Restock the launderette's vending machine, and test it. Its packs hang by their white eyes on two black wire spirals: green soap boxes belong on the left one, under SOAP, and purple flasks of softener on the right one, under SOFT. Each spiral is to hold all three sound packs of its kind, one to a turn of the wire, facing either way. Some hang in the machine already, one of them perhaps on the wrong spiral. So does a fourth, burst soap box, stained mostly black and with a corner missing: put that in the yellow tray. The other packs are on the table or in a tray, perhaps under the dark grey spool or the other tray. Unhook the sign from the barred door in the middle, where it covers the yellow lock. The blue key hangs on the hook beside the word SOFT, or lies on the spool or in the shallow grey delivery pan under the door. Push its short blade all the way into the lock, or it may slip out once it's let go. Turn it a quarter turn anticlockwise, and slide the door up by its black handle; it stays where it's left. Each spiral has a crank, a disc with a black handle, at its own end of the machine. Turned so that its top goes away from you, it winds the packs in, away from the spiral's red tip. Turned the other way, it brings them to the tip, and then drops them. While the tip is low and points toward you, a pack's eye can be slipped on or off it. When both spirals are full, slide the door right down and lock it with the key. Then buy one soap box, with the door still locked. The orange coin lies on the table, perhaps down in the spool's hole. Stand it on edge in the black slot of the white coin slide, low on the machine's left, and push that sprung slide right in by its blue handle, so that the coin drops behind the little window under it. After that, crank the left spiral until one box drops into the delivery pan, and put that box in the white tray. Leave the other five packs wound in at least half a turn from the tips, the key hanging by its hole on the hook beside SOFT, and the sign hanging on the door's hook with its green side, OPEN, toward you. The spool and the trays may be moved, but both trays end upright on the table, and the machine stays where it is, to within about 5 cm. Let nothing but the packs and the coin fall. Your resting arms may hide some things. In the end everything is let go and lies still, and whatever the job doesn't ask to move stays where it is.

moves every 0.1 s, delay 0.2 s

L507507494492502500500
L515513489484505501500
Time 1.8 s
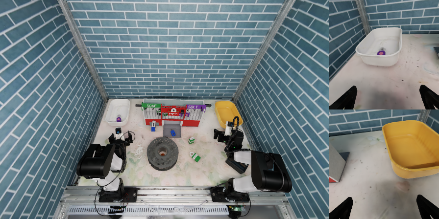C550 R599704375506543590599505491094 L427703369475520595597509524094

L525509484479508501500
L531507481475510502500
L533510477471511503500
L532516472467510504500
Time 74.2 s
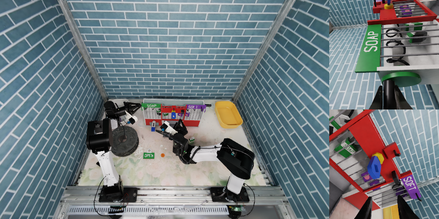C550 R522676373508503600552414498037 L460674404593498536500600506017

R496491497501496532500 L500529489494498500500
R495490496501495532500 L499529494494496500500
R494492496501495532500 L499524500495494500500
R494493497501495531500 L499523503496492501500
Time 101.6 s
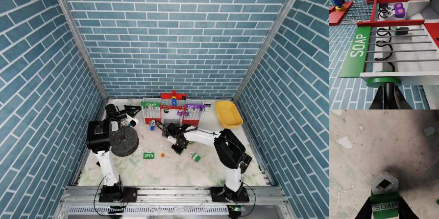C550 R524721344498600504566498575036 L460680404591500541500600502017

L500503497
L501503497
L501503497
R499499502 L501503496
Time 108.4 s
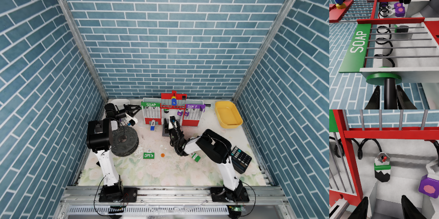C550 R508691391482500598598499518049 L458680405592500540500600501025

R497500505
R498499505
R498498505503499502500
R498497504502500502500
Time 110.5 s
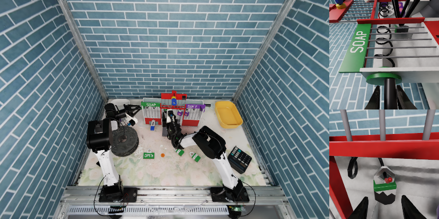C550 R504689403482495598598501518049 L458680405592500540500600501025

R500507508497500497500
R500505509497500497500
R500505508497500497500
R500506505497500497500
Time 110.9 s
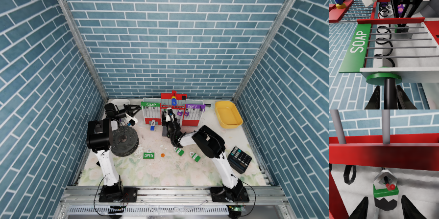C550 R504689406483495598598501517049 L458680405592500540500600501025

R500508503497500497500
R500509501497499497500
R500509501497499497500
R500508501498500497500
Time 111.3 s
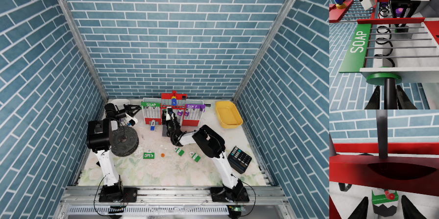C550 R503689407482495598598501518049 L458680405592500540500600501025

R501508501498500497500
R501507501498500498460
R501504501498500499460
R501501500499500499465
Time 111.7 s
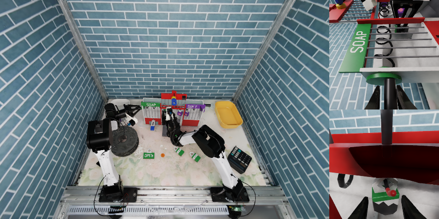C550 R503690407482497598598500518036 L458680405592500540500600501025

R500502500499500499465
R501502500499500499465
R500502500
R500502500
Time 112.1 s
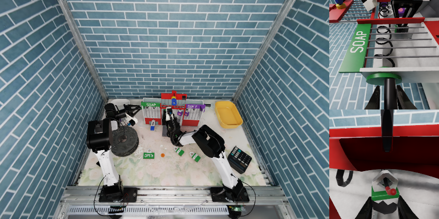C550 R503690407482497598598500518036 L458680405592500540500600501025

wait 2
R501500498 L500500500500500500486
R503499497500500500490 L500500500500500500486
R504498495 L500500500500500500493
R505497493501500500490 L500500500500500500495
R505497491 L500507503498495500495
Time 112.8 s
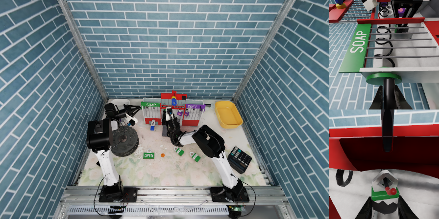C550 R503690407482497598598500518036 L458680405592500540500600501017

R506496490 L500515507496490500495
R507495490502501500490 L499522510494485501505
R507494489 L499529514493481501500
R506493488 L499524516494481501500
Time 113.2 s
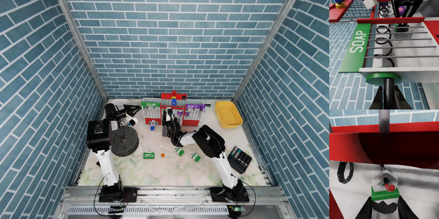C550 R504691406482497598598499518036 L458682406590500543500600500017

R505493487 L499518516495483501500
R504492489 L499510515496487501500
R502492491 L500505513498491500500
R501492492 L500501512499493500500
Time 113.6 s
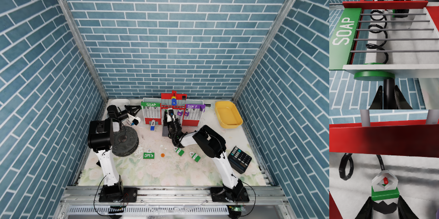C550 R506691405483497598599499517036 L458684410584501554500600498017

R500492492 L500500510499494500500
R501492492 L500498512500494500500
R501492492 L500496513500493500500
R500492493 L500495514500493500500
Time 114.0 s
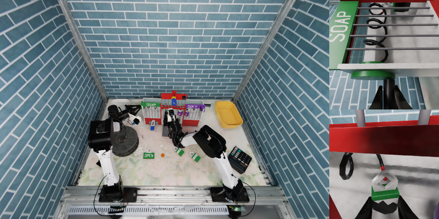C550 R507691405483497599599499517036 L458684411583501556500600498017

R499489496503500502490 L500497509500495500500
R497484498504500503490 L499499504500498500500
R498484499504500504490 L500500503
R500486500504500504490 L500499503
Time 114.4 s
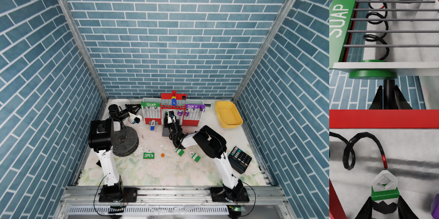C550 R506693403482498598598497518036 L458684412581502558500600497017

R501489501503500503490 L500499503
R501494501 L500499503
R500497501 L500499503
L500499503
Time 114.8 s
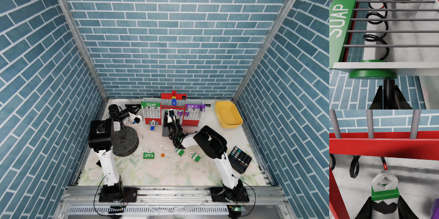C550 R506689403482495598598499518036 L458684412581502558500600497017

L500499503
L500499503
L500500502
L500500502
hold
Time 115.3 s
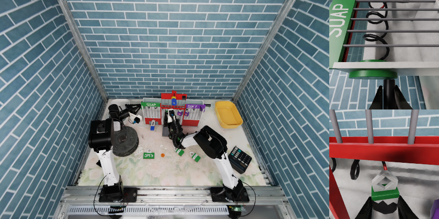C550 R506689403482495598598499518036 L458684413581502558500600497017

hold
hold
hold
hold
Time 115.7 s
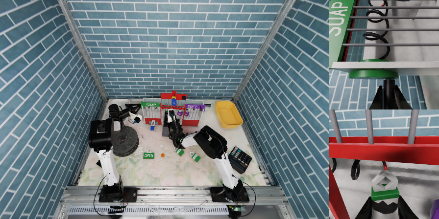C550 R506689403482495598598499518036 L458683413581502559500600497017

R503497490501501501490 L500500500500500500514
R507494479 L500501500500500500508
R511495465499502500490 L500500499
R512498455498501498490 L500500497
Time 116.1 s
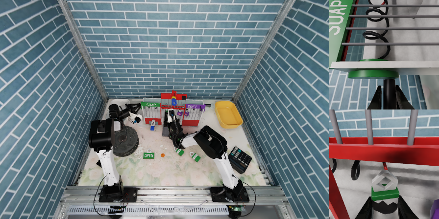C550 R508688400483495598598499517036 L458683414580502560500600497026

R511501454497501497490 L500500497
R523505463492502497490 L500500497
R535508472487504496490 L500500497
R540510479484505495490 L500500497
